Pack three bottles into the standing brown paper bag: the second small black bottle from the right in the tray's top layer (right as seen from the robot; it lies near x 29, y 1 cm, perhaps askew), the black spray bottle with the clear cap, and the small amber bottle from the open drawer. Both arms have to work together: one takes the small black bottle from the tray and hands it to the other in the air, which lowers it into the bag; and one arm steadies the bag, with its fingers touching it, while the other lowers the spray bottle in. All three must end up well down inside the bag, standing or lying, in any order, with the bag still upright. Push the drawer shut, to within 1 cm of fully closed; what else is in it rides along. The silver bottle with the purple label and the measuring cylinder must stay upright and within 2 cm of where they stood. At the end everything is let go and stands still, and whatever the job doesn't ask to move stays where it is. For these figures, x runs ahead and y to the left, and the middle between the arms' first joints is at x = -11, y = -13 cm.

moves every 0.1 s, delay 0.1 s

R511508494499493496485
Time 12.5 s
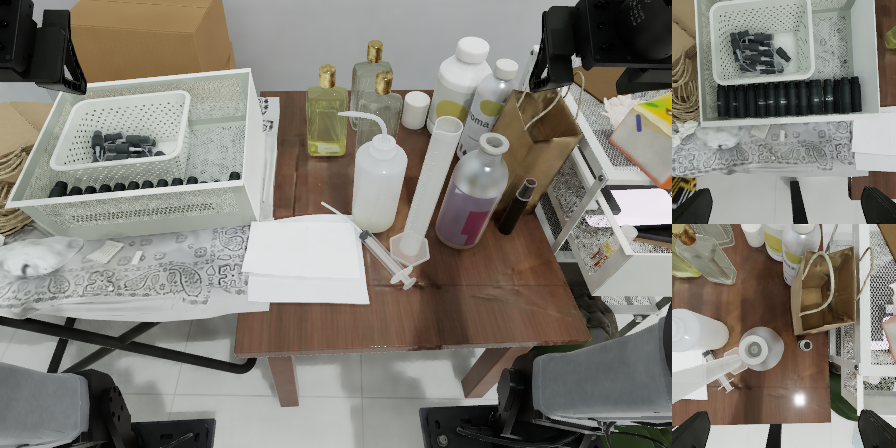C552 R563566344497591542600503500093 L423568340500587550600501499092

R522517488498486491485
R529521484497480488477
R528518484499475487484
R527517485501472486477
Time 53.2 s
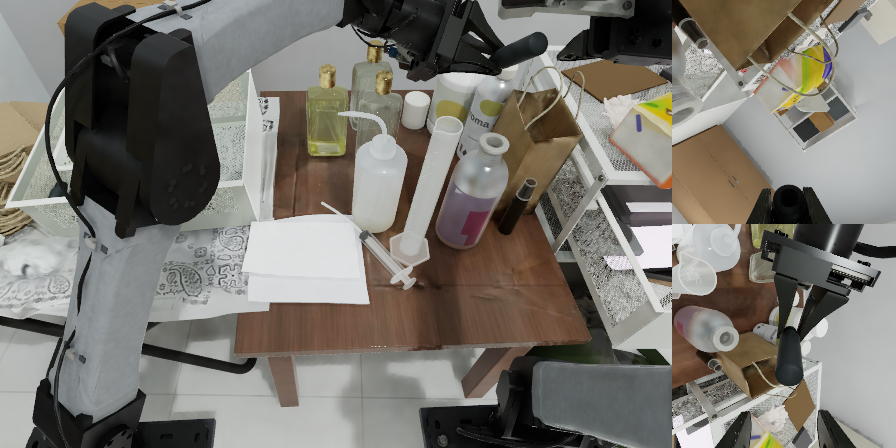C552 R558551347490574567504433574042 L552570361593535492531433568021

R499496499 L499499502
R499497499 L499500502
R500497499 L499500502
R500497499 L499500502
R500497500 L499500502
R500497500 L499501502
R500497500 L499501502
R500497500 L499501502
R497503508502500500500 L498496500502499500490
R494508515503500500500 L497492499503499500490
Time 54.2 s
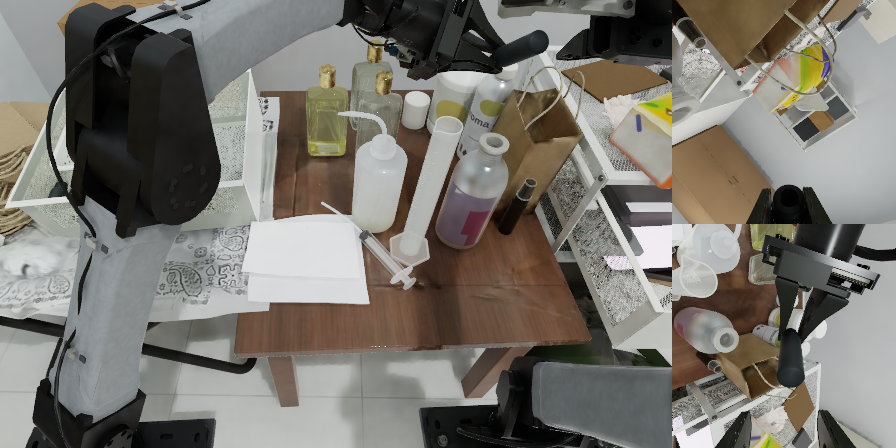C552 R558550347490573568504432573042 L552570361594535492530433568021

R496511514 L497491499503499500490
R499519512498503499500 L497492499503499500490
R501519513498503498500 L497492499503499500490
R501520512498503498500 L497492499503499500490
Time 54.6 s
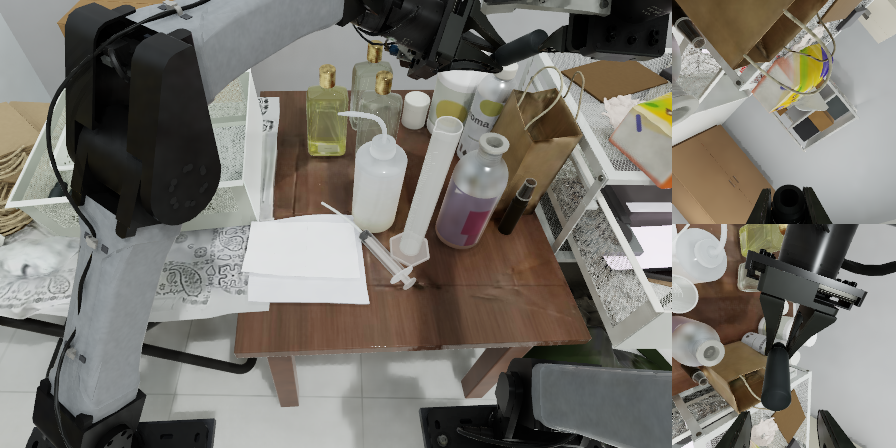C552 R555551352487570571503429570042 L552570362594534492530433568021

R503516509498504498500 L497492499503499500490
R504516508498503498500 L497492499503499500490
R504515508498503498500 L497492499
R504516508497503498500 L497492499
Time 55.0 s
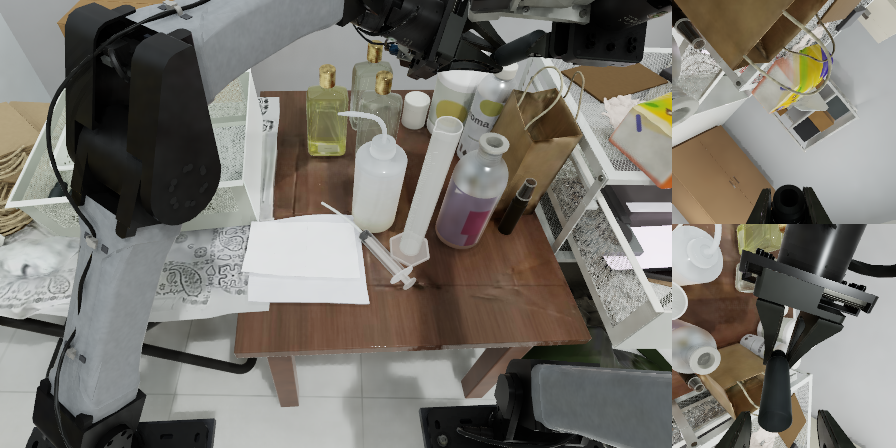C552 R554554354488569571503429570042 L552570362594535493530432567021

R503516508497502499500 L497492498
R503516509497502499500 L498491498
R503517508497502498500 L498492498
R503515507497502498500 L498494498
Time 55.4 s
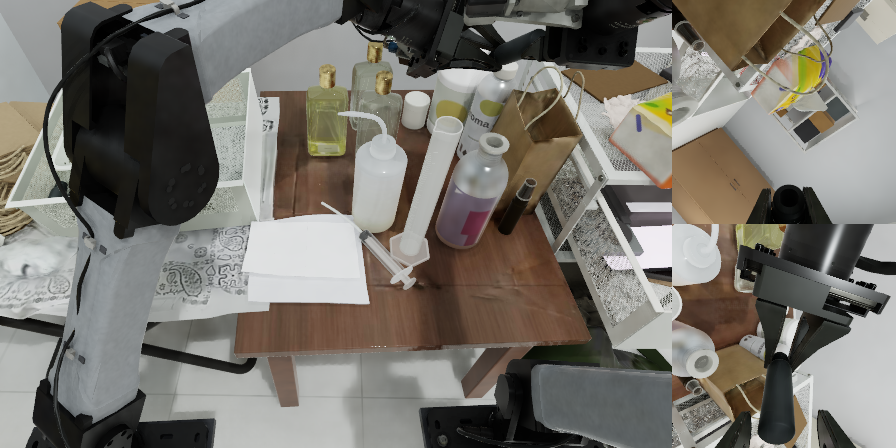C552 R554555355488569571504429570042 L552569362593535494530432566021

R504514505497502498500 L499495498
R505512505497502498500 L499495498
R505512505497502498500 L499495498
R505512505497502498500 L499495498
R505511505497502498500 L499495498
R505511505497502498500 L499496499
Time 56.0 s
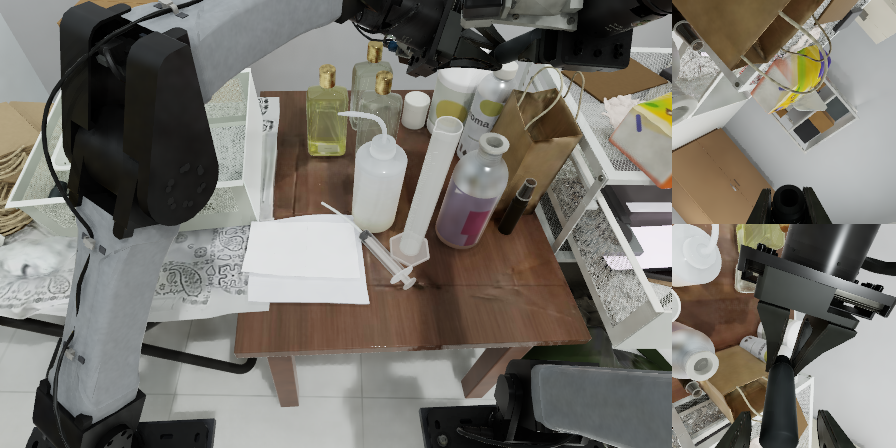C552 R553556356488570571504429570042 L552569362593535494530431566021

R504510504498502499500 L499498499
R504509503
R504508502
R504506502
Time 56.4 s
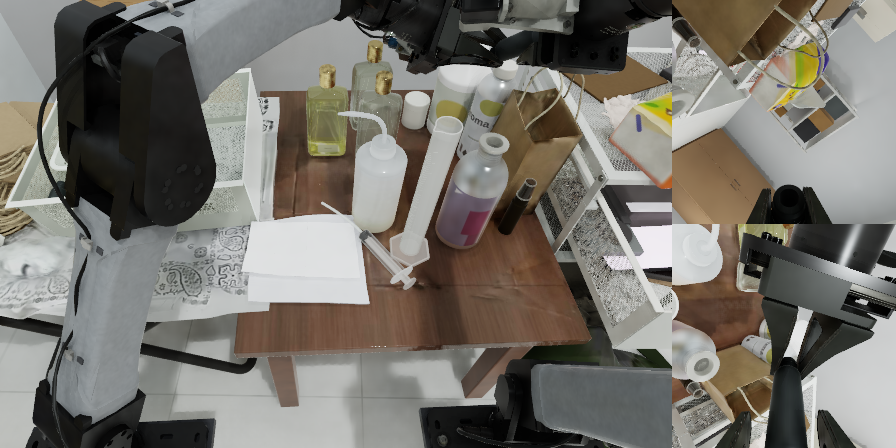C552 R554558357489571570504430571042 L552568361594535494530431566021

R504505502
R504505502
R504505502
R503505502
R503505501
R503504501
R503503501
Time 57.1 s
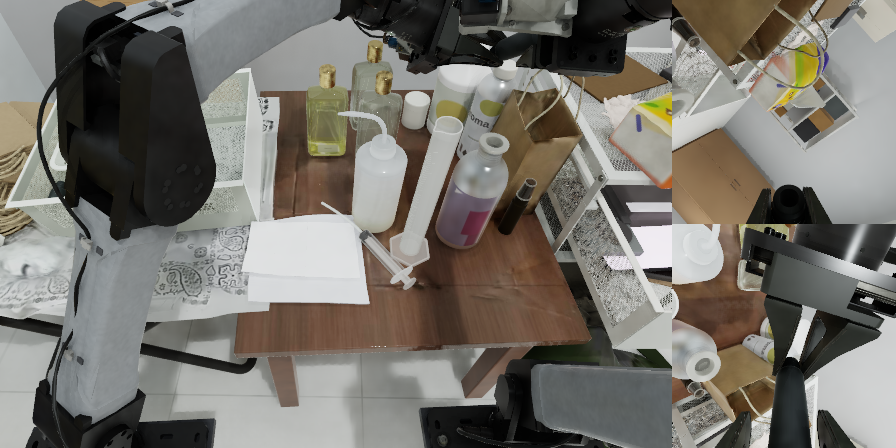C552 R554558357489571570504430572042 L552568361594535494530431566021

R502502501
R502502501
R502502501
R502502501
R502502501
R502502501
R502502501
R505499500
R507495499
R504494499499500499470
R502493499500499499470
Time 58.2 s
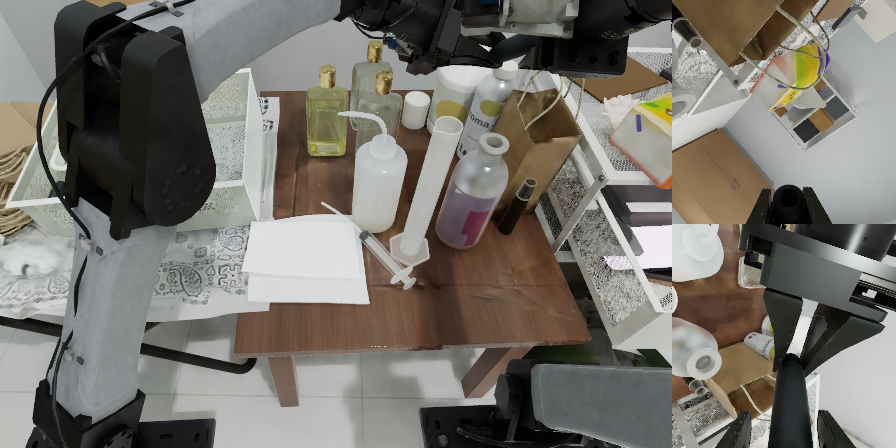C552 R555559357490572569505431572034 L552568361594535494530431566021

R500491499501498499486
R500492498501498500491
R500492498501498500491
R500492498501498500491
R500492498 L500499501501500500522
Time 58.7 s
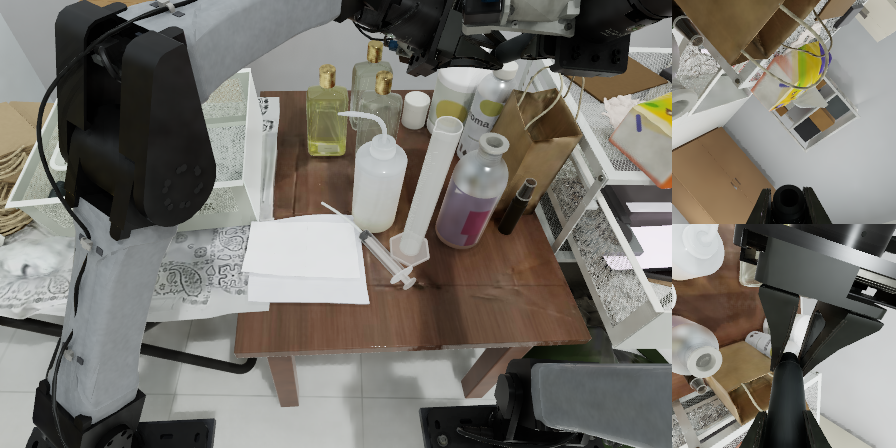C552 R555559357491572569505432573023 L552568361594535493530431566021

R500492498 L500499501501500500522
R500492499 L500499501501500500514
R499491500502498500490
R499491500502498500490
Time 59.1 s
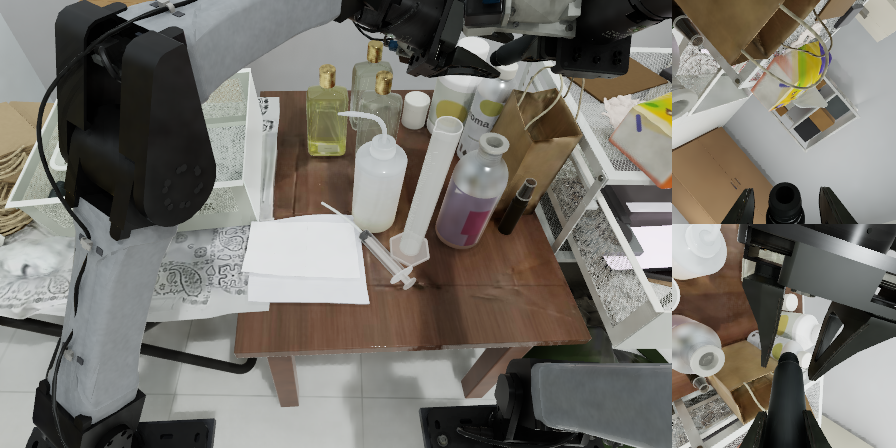C552 R555559357491573568505432573023 L552568361594535493530431566041

R499491500502498500490
R509497505498498496490 L488491500503499501500
R519503511493498493490 L475483500505499501500
R524507515491498492490 L468477501508499500500
R527511518489498490490 L470478503515498500492
R530510519488498489490 L477487502518497501492
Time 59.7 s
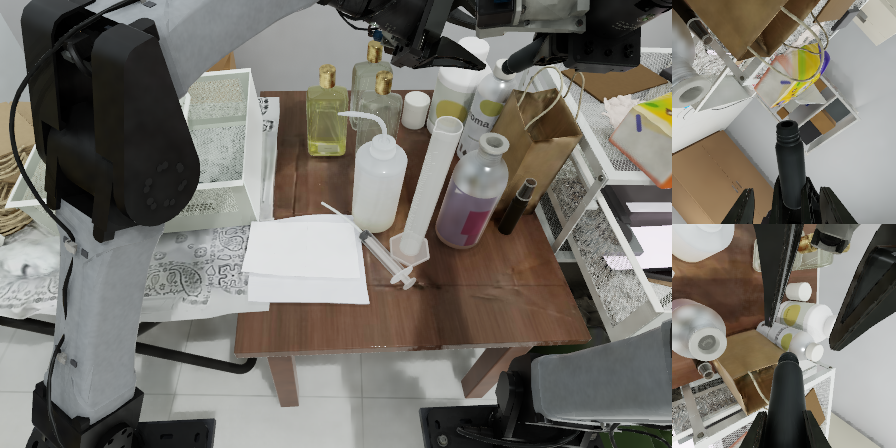C552 R561563360495580559502441581022 L545564361593536496530429564040

R529508518490498489490 L485500500516497503500
R530511520490499491490 L489509502515497505494
R531513520490500492490 L490513505515496505494
R533515522489501493490 L490513506516495505500
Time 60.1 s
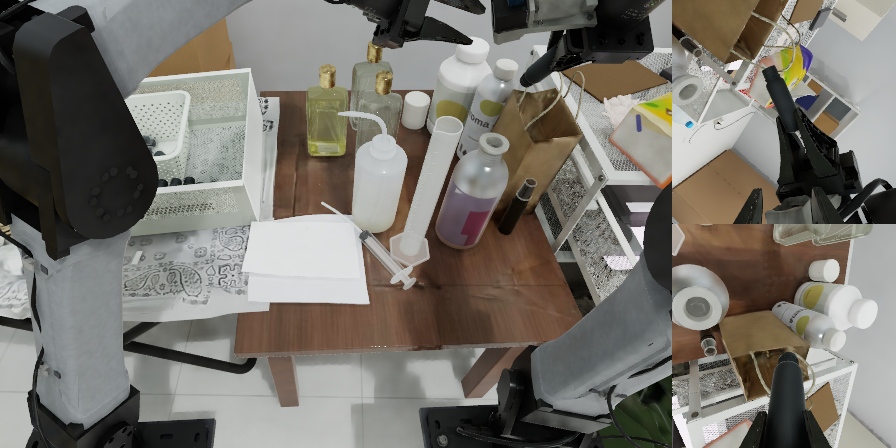C552 R570568366501589546499454589022 L540560360593536505529419551030

R524510515492500495490 L492511504511496505500
R520515513492500496490 L492510504511496505494
R518520513490500497490 L493510503513496505494
R520528516488501497490 L493512503515496505500
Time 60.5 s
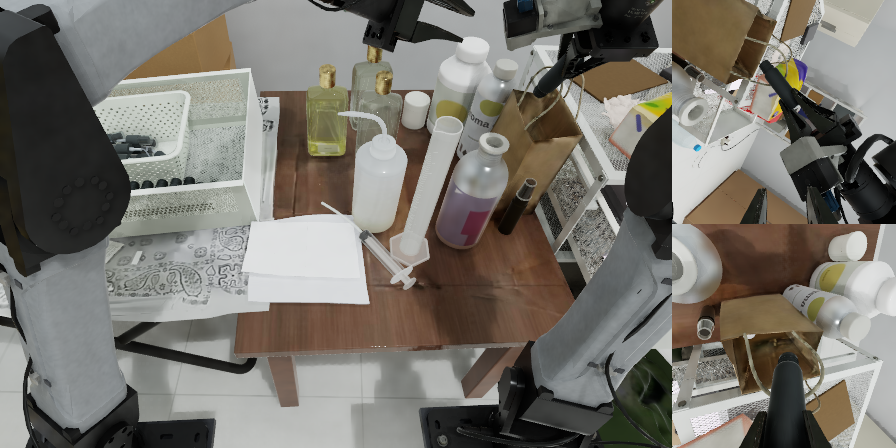C552 R577574371504594535499465594022 L538561361592537514529413540025

R516522512491501498490 L494511503511497504500
R510525507491500498490 L494511503511497505493
R505526504491500498490 L494512503512496505493
R503534505489499498490 L494513502514496505500
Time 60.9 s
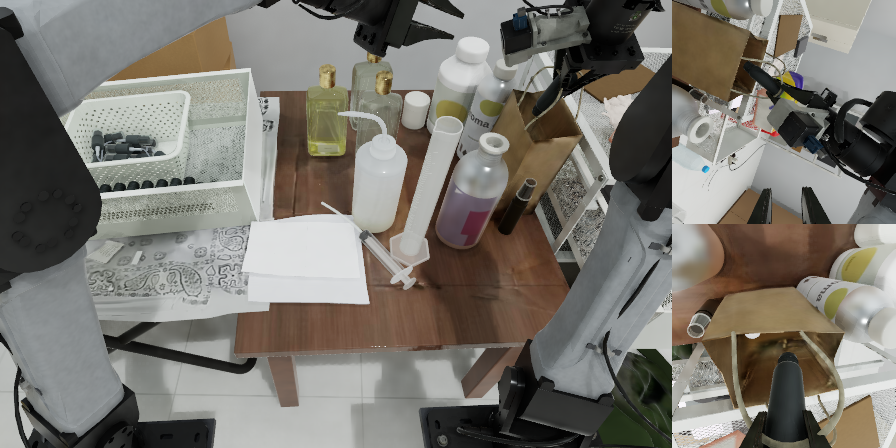C552 R581583376505597524500476597022 L535561363590537523530409529019

R502531503490499499490 L496512501511497505500
R502536502490500499490 L497512500511497505494
R500539503491499499490 L498512500513497505494
R499543505490499499490 L498513499513497505500
